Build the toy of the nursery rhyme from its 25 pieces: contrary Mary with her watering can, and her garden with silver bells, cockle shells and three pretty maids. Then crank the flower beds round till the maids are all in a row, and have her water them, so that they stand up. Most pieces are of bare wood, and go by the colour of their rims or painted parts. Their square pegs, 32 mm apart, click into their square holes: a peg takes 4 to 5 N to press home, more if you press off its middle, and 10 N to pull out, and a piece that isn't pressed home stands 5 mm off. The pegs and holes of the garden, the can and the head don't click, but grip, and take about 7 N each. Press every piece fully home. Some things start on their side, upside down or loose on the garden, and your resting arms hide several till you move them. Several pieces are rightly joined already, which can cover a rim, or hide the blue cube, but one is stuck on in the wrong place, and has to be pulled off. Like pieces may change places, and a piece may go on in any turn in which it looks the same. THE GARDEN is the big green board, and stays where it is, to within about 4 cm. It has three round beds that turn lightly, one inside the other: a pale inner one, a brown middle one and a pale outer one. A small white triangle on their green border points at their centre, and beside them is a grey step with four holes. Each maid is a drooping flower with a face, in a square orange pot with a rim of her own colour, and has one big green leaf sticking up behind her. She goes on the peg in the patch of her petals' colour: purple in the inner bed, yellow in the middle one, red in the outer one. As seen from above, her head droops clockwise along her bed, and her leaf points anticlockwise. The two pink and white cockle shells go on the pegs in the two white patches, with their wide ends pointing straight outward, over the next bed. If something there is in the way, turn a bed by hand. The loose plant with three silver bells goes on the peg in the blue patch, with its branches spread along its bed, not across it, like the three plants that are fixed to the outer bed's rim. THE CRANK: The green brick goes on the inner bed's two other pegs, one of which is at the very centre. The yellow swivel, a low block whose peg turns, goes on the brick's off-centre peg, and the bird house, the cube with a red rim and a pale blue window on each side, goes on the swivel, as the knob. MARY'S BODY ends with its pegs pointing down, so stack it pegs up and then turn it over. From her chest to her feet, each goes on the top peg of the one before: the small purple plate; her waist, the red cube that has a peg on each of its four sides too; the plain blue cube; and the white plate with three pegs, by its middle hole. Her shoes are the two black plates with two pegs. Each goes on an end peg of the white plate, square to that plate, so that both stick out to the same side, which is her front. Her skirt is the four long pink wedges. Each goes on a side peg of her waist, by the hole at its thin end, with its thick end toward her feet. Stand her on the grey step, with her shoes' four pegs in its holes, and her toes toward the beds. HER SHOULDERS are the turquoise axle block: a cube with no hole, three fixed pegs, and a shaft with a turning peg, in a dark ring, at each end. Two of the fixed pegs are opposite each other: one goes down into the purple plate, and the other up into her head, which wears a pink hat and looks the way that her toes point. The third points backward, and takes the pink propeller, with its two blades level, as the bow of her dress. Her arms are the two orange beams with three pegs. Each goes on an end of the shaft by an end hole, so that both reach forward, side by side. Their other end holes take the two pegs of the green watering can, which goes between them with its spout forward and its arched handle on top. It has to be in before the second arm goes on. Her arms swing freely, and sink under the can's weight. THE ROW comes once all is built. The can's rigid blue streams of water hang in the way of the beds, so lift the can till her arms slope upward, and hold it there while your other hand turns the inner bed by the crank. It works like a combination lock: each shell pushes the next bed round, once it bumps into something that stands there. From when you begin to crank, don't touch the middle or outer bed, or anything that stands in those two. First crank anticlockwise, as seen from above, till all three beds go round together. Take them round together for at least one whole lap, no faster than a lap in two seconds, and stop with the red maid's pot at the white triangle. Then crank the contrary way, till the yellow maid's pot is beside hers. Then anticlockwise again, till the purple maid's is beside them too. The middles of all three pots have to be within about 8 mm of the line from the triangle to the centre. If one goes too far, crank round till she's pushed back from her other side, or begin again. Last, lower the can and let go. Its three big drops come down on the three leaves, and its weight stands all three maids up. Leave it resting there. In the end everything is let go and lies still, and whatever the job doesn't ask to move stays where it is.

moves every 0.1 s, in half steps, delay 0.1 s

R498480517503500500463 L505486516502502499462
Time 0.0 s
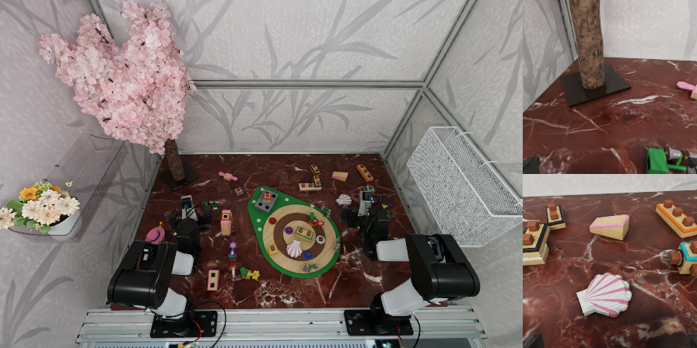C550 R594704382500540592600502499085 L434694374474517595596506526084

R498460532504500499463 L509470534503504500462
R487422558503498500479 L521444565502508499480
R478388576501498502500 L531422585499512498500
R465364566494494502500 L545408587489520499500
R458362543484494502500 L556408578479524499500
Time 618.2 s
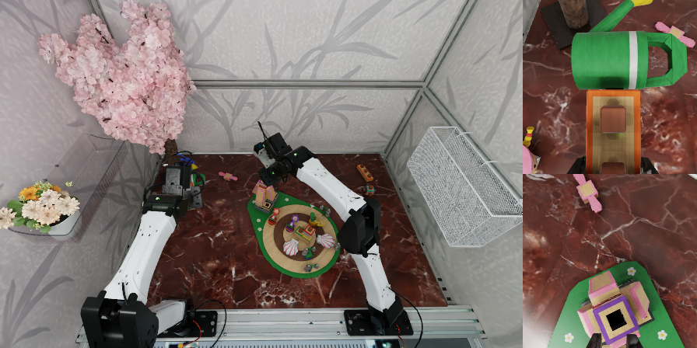C550 R505678395466584542578500563016 L440670367487576564598499521031

R497514505
R497510505
R497510505
R497510505
R497510505
R497510505
R497510505
R497508505
R497506505
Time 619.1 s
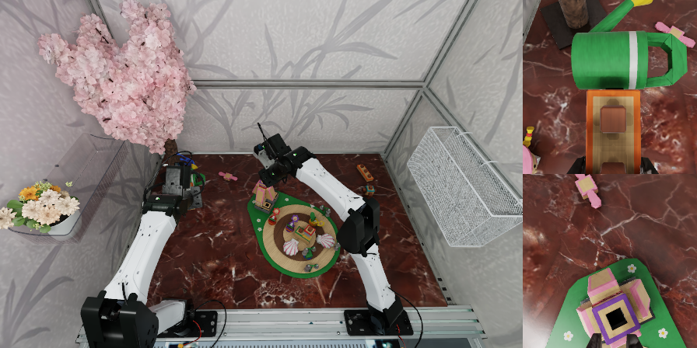C550 R505680395467585541578500563016 L440670367487576564598499521031

R497500505
R498492504
R498490504
R498492501
R498494501
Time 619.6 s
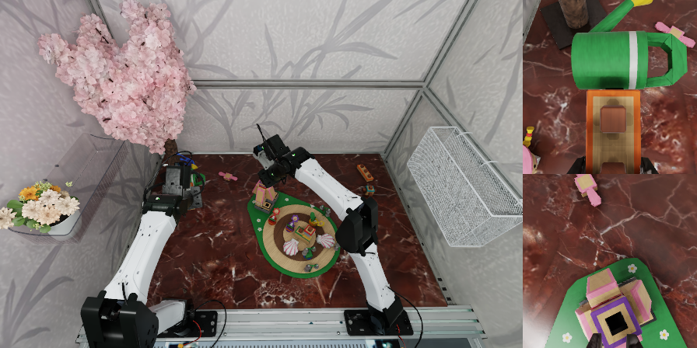C550 R505680396467585541578500562016 L440670367487576564598500521031

R498494501
R498494501
R498494501
R498494501
R498494501
R498494501
R498494501
R493500508502502503500
R491504515
R490510513
R490514513
R498534501496502498500
R507554492489502493500
R522590473476502483500
R532614460467502475500
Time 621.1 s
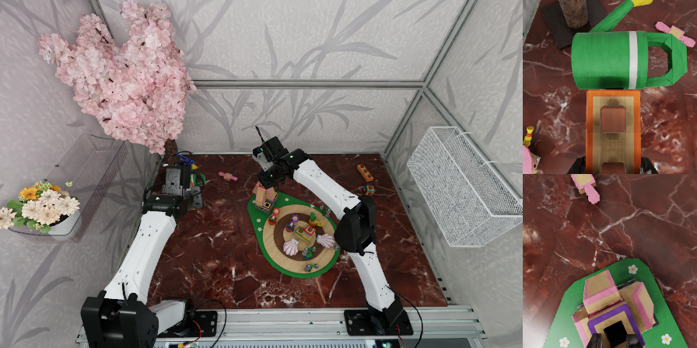C550 R505684396468586540578500562016 L440670367487576564598500521031

R547638443455502469500
R563666425442502462500
R562660426442504464500
R562660426442504464500
R562658426445504462500
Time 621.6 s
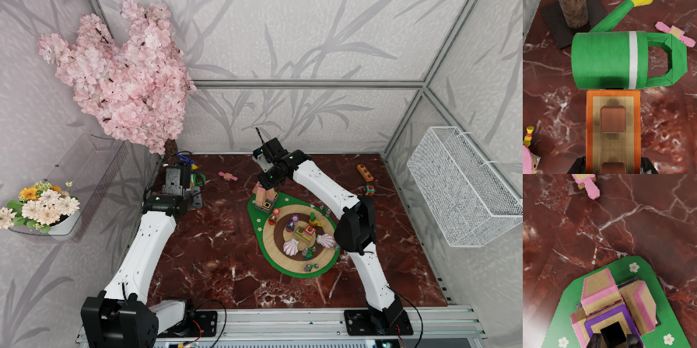C550 R505685396467586539578502562016 L440670367487576564598500521031

R560658425447502458500
R560658425450502455500
R558658424451500454500
R558658424453500450500
R559658423455498449500
R563658428452500451500
R563658428448502457500
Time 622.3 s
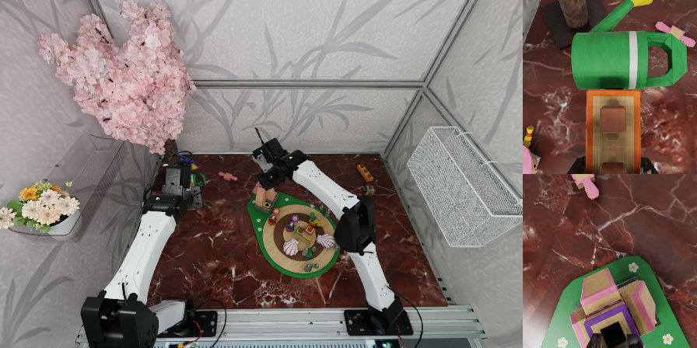C550 R504685396469586540578499562016 L440670367487576564598500521031

R566658428446502461500
R563658428443504463500
R560658425445502462500
R560658425446502461500
R549636439456502466500
R539612452463502473500
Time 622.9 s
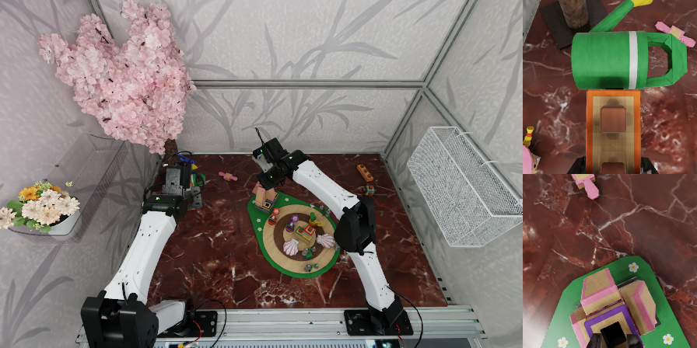C550 R505685396468586540578500562016 L440670367487576564598500521031

R520564474480502485500
R502516496496502498500
R502518496
R505520493495502497500
R505522493495502497500
R505522493495502497500
R505522493495502497500
R505522493495502497500
R505522493495502497500
R505522493495502497500
R502488496497500500500
R500452500501500502500
R519432508501514504524
R541420514501528504524
R579456517491550502540
R603494524484566500536
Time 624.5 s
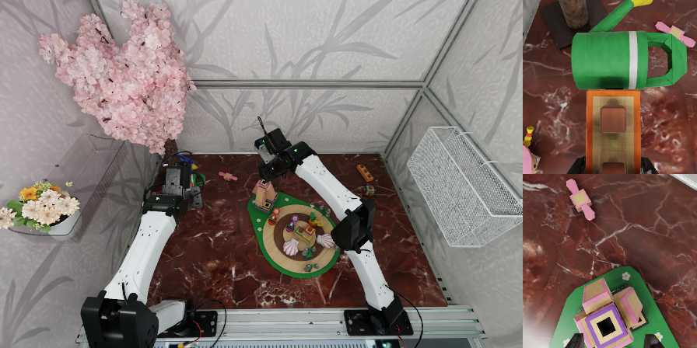C550 R507671400468582547584501555052 L440670367487576564598500521031

R618534524478576494524
R619540526479582496506
R617542525485584497500
R614540525488586497500
R616540521492586496500
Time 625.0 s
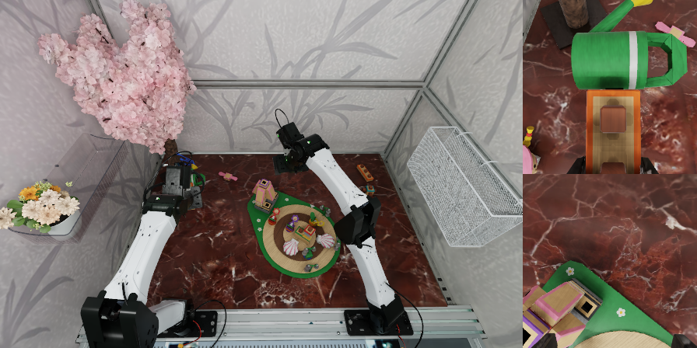C550 R530676406493588547599503510075 L440670367487576564598500521031

R619544519493586495500
R625544514495586494500
R625546511498588491500
R627550507500588490500
R629556503500586487500
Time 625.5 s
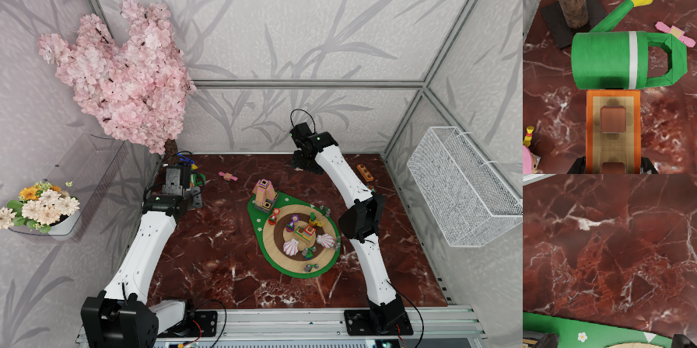C550 R554684412521588542589501455075 L440670367487576564598500521031

R632554496503586485500
R635550493506586482500
R639550490510586480500
R640550487511584479500
R645552480513582475500
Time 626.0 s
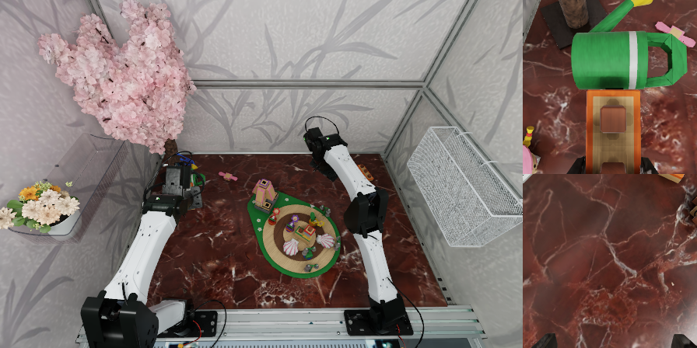C550 R577692413543585531559499419075 L440670367487576564598500521031

R646552479513582472500
R645558478514574469500
R641562479514568469500
R621560476509554473500
R602554484506542475500
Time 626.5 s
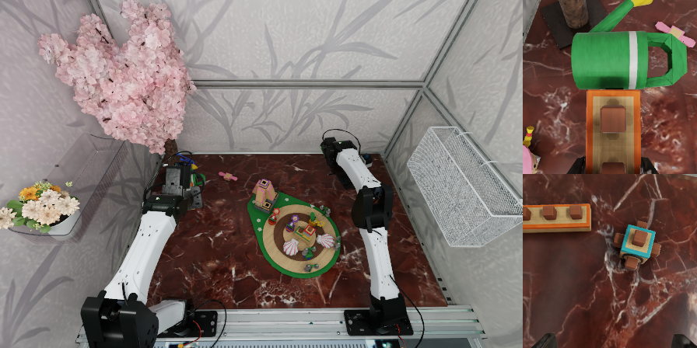C550 R606705410565576510514501401075 L440670367487576564598500521031

R571544487502526480500
R550534489499516486500
R524510491499508488500
R508492494498502491500
R502492493497500492500
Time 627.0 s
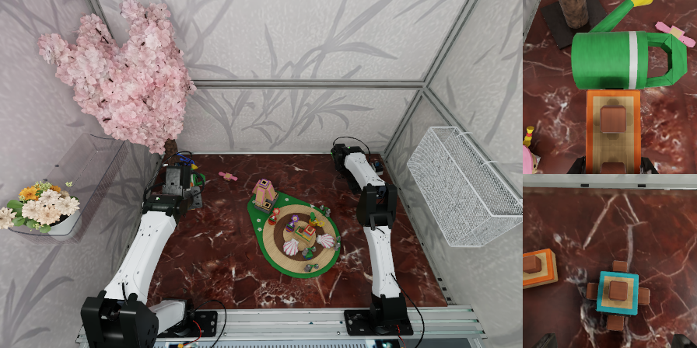C550 R614710410568573505505502400075 L440670367487576564598500521031

R501492492497500492500
R501492492497500492500
R501492492497500492500
R501492492497500492500
R501492492497500492500
R501494492497500492500
R499496493496500495500
R499496493
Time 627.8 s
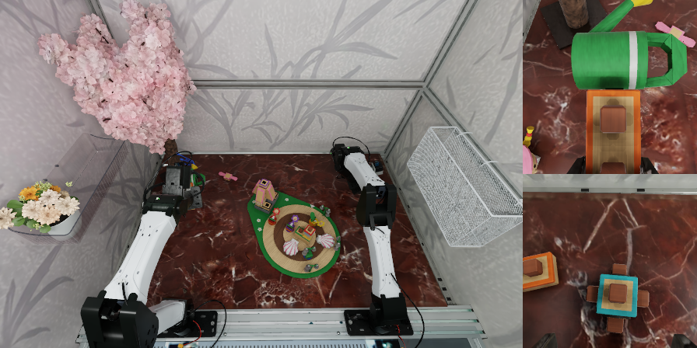C550 R614709410570571505505502400075 L440670367487576564598500521031

R501498494
R501498494
R501498494
R500500497
hold
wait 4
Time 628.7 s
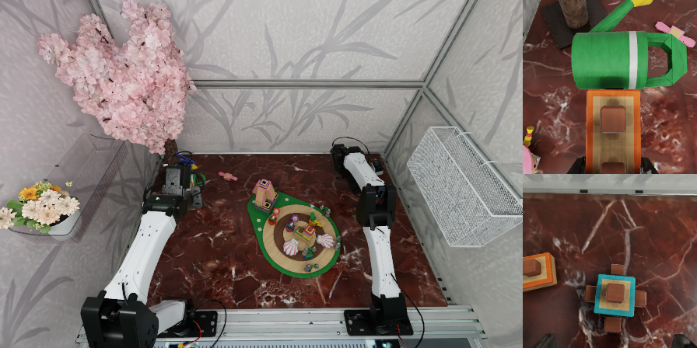C550 R614709409570571504505501400075 L440670367487576564598500521031

hold
hold
hold
hold
hold
hold
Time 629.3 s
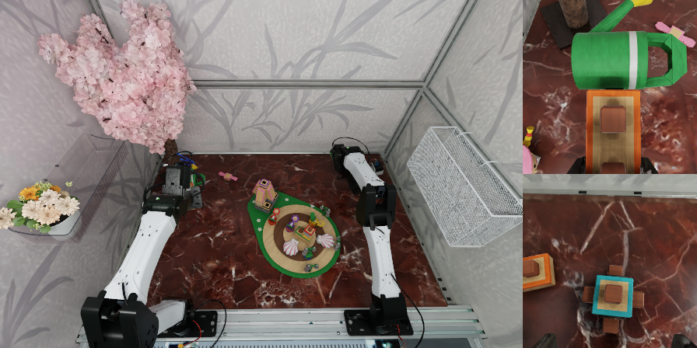C550 R614709409570571504505500400075 L440670367487576564598500521031

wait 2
R510512500
R523522500
R533534500
R538534503
R542522508
R541512511508498501500
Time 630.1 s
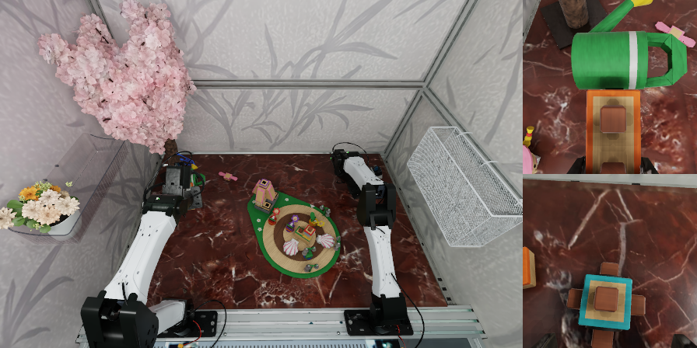C550 R618717408571571501505497400075 L440670367487576564598500521031

R531504511508498501500
R524494511508496501500
R517492509505498503500
R514492505504498505500
R511492501502500506500
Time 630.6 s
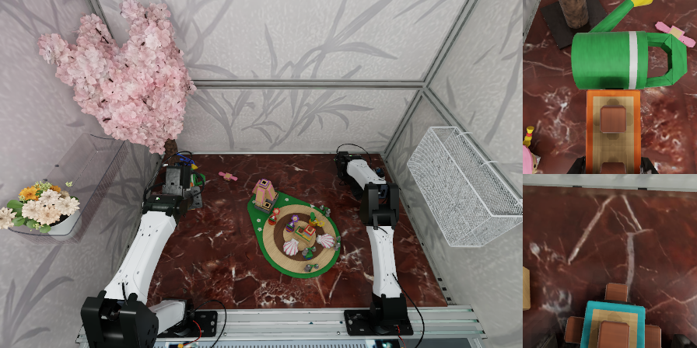C550 R621719409572569504506499400075 L440670367487576564598500521031

R508492501502500506500
R506492501502498506500
R506492501502498506500
R506492501502500506500
R504492499502500506500
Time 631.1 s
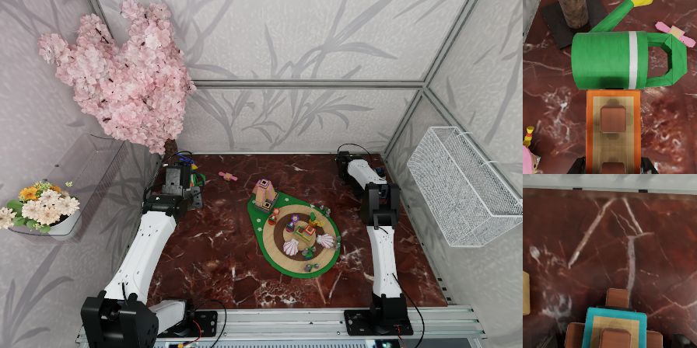C550 R621719409572569504506499400075 L440670367487576564598500521031

R504492499502500506500
R504492499502500506500
R504492499502500506500
R504492499502500506500
R504492499502500506500
R504492499502500506500
R503492500
R500492500
R500488503
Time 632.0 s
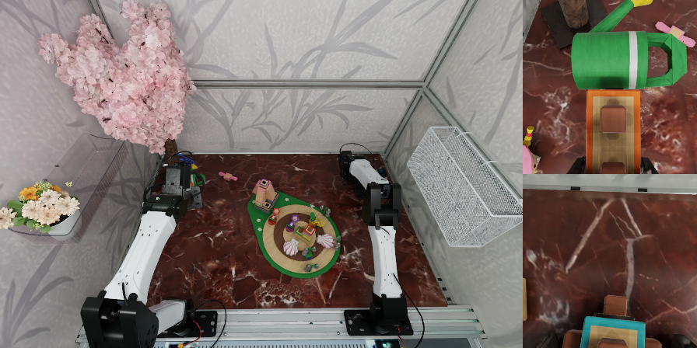C550 R623719409570571504505500400075 L440670367487576564598500521031

R502482503
R502482503501498502460
R501482504503498500460
R500482503503500500460
R498482504502500499460
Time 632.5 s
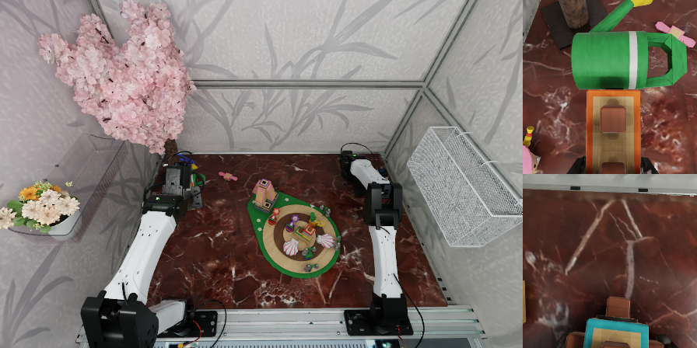C550 R623719409570571503506499400054 L440670367487576564598500521031

R498482504504500499460
R498482504504500499460
R498482504
R498482504
R498482504
R498484504
R498484504
R498482504
R498482504
R498482504
R498482504
R498482504
R498484504
R498486504
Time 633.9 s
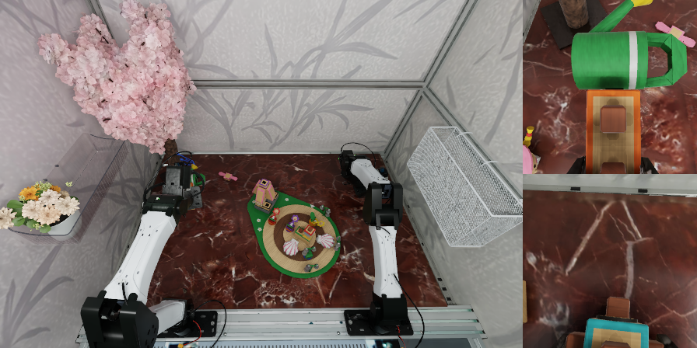C550 R623718409570572504506500400054 L440670367487576564598500521031

R498492501
hold
hold
hold
hold
